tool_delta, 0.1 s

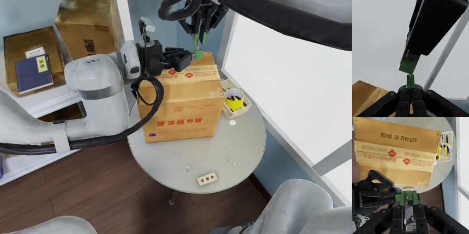R 66 392 508, 0 100 0, 95 0 30, 16. L 67 430 490, 96 2 30, 28 -37 -89, 2. Camera 838, 1 84 55, 100 -1 0

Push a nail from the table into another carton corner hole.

R500500500500500500499 L499486505501502527498
